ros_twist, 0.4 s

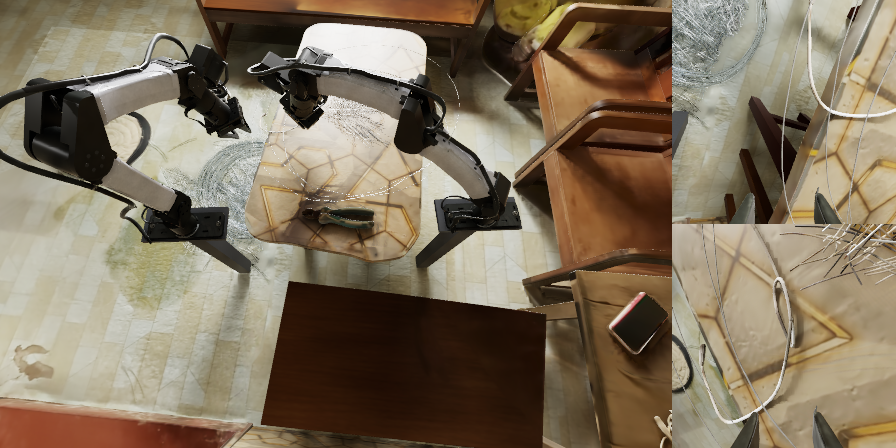R 288 86 79, 35 13 -93, -62 -71 -33, 30. L 245 248 80, 12 -32 -94, 23 -91 34, 34. Camera -292 4 785, 34 -1 -94, -4 -100 0

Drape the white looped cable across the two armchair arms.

right_twist: {linear: {x: 0.015, y: 0.011, z: -0.059}, angular: {x: -0.01, y: 0.02, z: 0.01}}
right_gripper: {position: 0.016}
left_twist: {linear: {x: 0.005, y: -0.014, z: -0.043}, angular: {x: 0.01, y: -0.01, z: 0.00}}
left_gripper: {position: 0.028}
